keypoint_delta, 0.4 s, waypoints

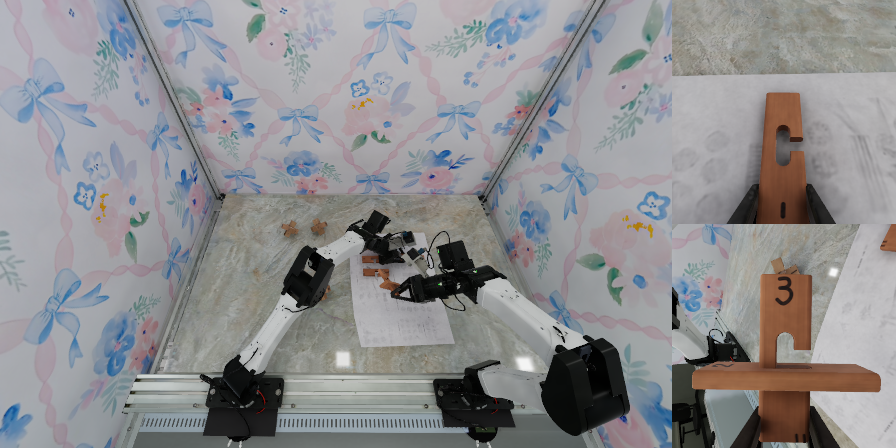R 174 727 339, -82 56 6, 55 78 30, 27. L 244 861 547, 80 59 -3, -3 -1 -100, 28. Camera 879, 0 78 63, 100 -1 0

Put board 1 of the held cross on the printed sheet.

R500501499506509503495493496 L497506499496504481498506511
